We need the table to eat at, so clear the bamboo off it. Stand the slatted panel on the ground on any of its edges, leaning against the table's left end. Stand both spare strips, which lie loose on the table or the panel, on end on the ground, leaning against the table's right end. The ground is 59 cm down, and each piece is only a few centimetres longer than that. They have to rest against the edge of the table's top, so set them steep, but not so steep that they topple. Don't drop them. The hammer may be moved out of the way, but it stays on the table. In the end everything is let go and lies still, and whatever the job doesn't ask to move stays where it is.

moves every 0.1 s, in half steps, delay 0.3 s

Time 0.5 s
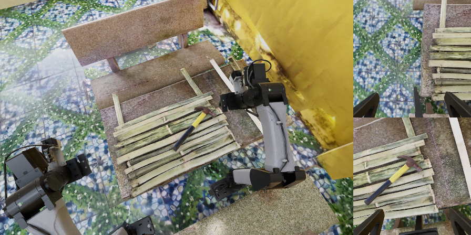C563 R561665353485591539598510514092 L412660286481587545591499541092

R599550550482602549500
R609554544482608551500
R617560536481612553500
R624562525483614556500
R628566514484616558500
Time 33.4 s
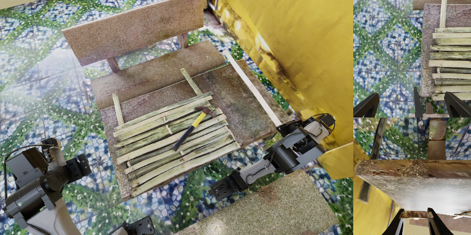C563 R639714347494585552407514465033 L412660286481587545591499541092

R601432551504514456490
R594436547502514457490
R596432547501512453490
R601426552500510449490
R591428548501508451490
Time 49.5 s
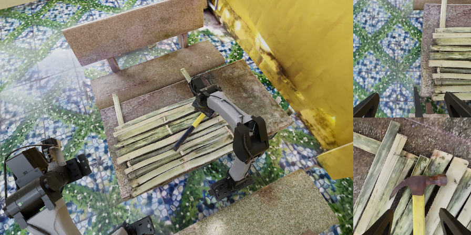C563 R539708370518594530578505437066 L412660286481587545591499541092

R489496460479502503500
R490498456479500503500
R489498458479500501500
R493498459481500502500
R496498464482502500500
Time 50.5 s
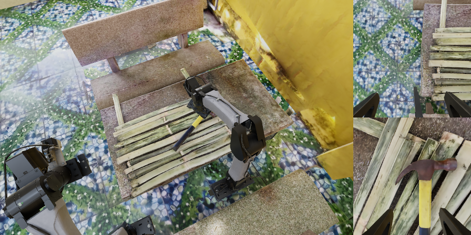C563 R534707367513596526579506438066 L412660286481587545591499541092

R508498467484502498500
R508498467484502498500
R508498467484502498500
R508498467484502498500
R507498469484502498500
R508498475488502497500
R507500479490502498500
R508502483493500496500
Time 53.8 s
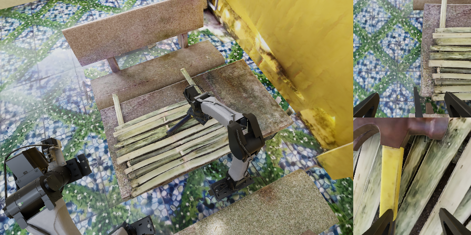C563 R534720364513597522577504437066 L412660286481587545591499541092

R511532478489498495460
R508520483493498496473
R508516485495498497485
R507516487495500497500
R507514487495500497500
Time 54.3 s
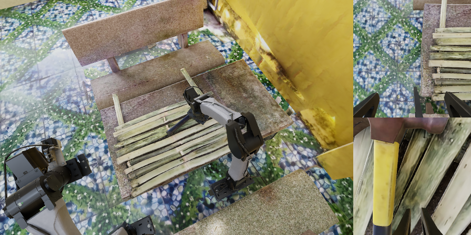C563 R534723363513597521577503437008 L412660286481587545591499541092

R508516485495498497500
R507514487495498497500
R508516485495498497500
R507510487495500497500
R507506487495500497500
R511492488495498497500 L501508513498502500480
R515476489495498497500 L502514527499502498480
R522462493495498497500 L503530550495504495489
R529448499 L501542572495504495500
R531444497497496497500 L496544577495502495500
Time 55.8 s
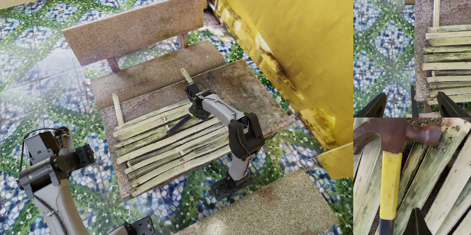C563 R537717365514597520578502438000 L415668298489590541593495536072

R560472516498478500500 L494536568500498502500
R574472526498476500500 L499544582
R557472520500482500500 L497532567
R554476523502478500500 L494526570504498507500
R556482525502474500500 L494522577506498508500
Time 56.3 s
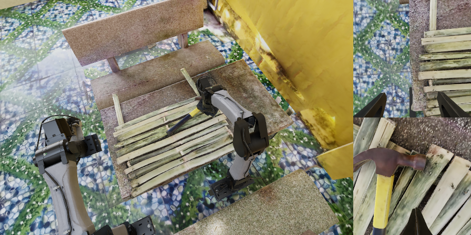C563 R547715370513597519582501443000 L416677310492592538594494533072

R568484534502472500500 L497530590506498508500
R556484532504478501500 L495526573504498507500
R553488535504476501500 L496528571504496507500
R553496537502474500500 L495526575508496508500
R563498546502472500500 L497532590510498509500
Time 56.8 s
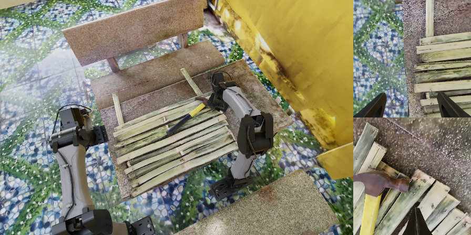C563 R559713374511598519587500450000 L418685322493593537595495531072

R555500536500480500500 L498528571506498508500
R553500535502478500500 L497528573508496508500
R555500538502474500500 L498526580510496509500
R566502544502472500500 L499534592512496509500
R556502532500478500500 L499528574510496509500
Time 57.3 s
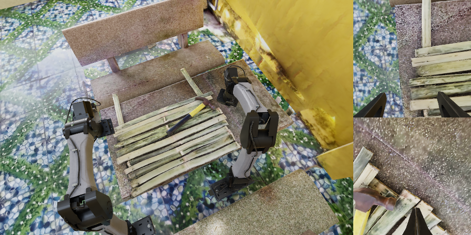C563 R570712381509597521591500459000 L419693333492593537595496531072

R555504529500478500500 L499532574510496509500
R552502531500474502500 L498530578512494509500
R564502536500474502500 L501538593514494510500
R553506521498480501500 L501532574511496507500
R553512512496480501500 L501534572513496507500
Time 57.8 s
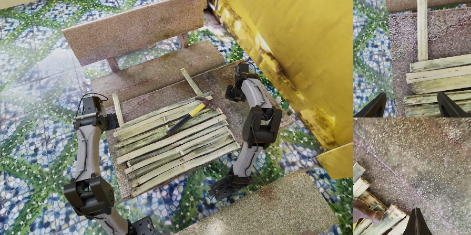C563 R581712388507597523595500470000 L420700345490591539595498530072

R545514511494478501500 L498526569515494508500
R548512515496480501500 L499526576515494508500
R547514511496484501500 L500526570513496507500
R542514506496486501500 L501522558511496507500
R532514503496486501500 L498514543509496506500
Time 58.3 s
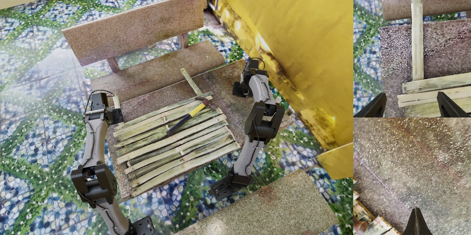C563 R591712395505597525598500480000 L422708356488589543595498531072

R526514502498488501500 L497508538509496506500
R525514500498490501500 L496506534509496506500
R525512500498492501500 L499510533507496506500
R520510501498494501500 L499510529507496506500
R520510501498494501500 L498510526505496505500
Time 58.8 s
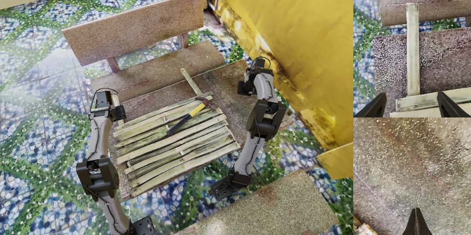C563 R598714398505597525599499486000 L422711363487588546595498531072

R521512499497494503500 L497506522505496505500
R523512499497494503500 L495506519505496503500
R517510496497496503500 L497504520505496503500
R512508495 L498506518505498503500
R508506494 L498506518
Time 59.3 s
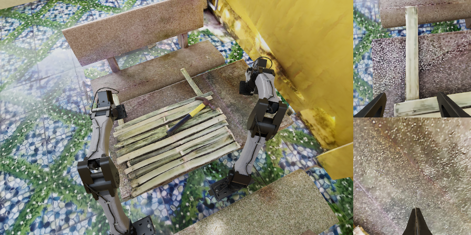C563 R600715399505597526599498488000 L422712365486587547595499531072

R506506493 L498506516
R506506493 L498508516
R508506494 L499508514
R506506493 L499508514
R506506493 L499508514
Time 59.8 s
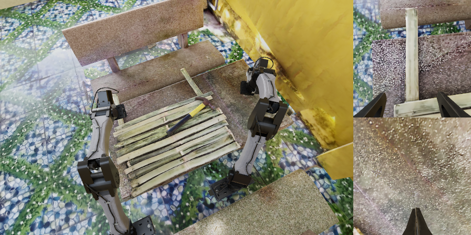C563 R601715400505597526599498489000 L422712365486587548595498531072

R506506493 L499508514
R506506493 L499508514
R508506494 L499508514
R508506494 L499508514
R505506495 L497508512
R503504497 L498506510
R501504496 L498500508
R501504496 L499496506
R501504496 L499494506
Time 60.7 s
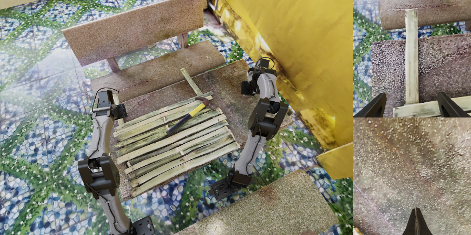C563 R602715399504597526599499489000 L422713366485586548595499531072

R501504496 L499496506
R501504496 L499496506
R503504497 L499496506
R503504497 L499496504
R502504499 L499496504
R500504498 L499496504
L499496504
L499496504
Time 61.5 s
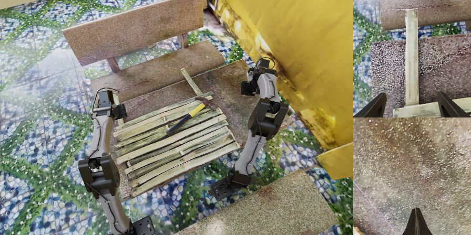C563 R602715399504597525599499490000 L422713366485586548595499531072

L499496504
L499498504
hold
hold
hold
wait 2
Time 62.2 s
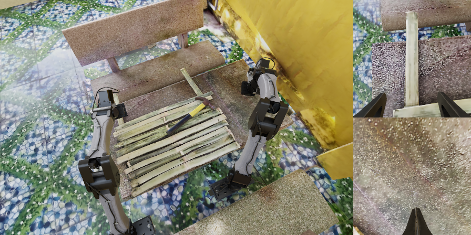C563 R602716399503597525599499490000 L422713367484586549595499532072

R487498495500504500537
R474492490500506500537
R447484481500514500540
R426472474500522500525
R417452478505522497516
R416436482510526494506
R423434478512532493500
R422444471510538494500
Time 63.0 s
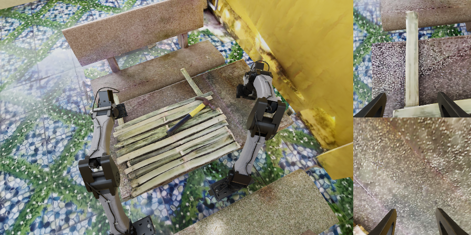C563 R595720395501598519599502485059 L422713367484586549595499532072

R447458479508530494500
R447464479508532494500
R444468475508534494500
R427468468508538494500
R441462478510530494500
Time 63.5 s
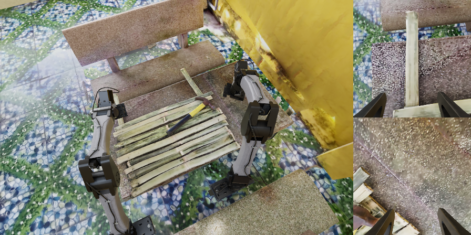C563 R579714392504598520596502473062 L422713367484586549595499532072

R444462477510532494505
R445464471507536496505
R434466464507540496500
R446468469507530496500
R444466466508530494500
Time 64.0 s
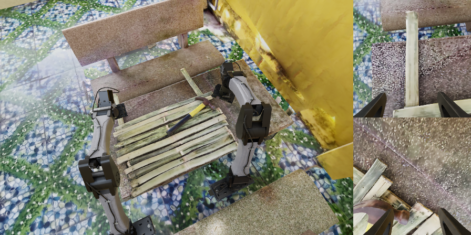C563 R565714389507598519591501459065 L422713367484586549595499532072

R446466467508534494500
R436466464506538493500
R449466472508530494500
R456464477508530494500
R465468482508530494500
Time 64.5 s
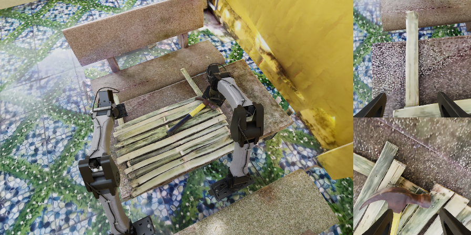C563 R552714384510598517583501445067 L422713367484586549595499532072

R467470484508528494500
R465478484506524493500
R471486483504520493500
R482490488504518493500
R488492489502516490500
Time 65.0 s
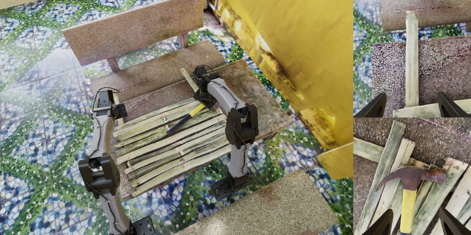C563 R541711380511598517575502434067 L422713367484586549595499532072

R490492491502514490500
R487490493504512491500
R486490489504510491500
R488490489504510491500
R494488492504508491500
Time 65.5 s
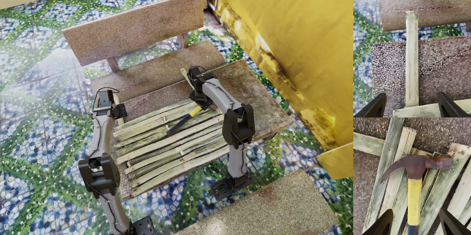C563 R536711379512598516570503428067 L422713367484586549595499532072

R499490496502508490500
R503490497502506490500
R505490497502504490500
R505490495502502490500
R505490495504502491500
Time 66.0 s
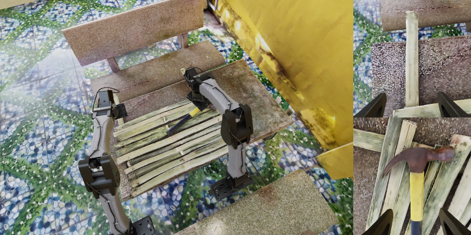C563 R533711378513598515567503426067 L422713367484586549595499532072

R505490497504502491500
R505490497504502491500
R505490497504502491500
R505490497504502491500
R505490497504502491500
R503490497504502493500
R503492497
R502492499
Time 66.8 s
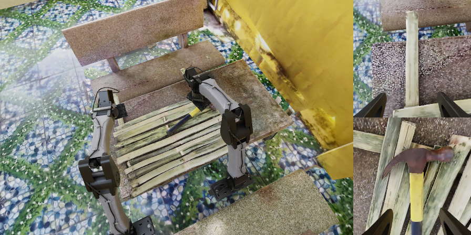C563 R533711378514598515567502426067 L422713367484586549595499532072

R502492499
R502494499
R502494499
R500494498
R500494498
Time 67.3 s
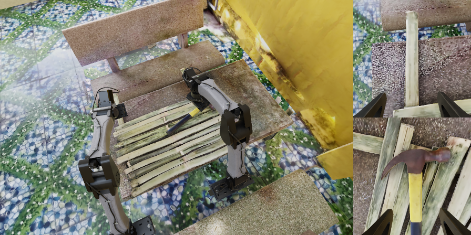C563 R534710378517597516566501425067 L422713367484586549595499532072

R500494498
R500494498
R500494498
R500494498
R500494498
R500494498
R500494498
R500502500
R500510500
R500530500500500500496
R498550500
R495562503
R494566509
R492560515505500503500
R492558515505500503500
R492548515
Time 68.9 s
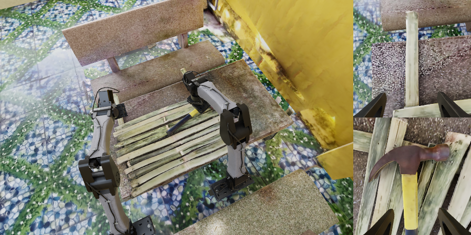C563 R534716376518597514566498425064 L422713367484586549595499532072

R493544511
R496536509
R496530507
R497528505500500500460
R499528504500500500460
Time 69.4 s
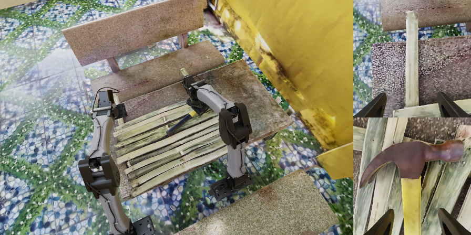C563 R534721376517597516566500425064 L422713367484586549595499532072

R499528504500500500460
R502528500496500499475
R502528500496500499476
R502528500498500500476
R502528500
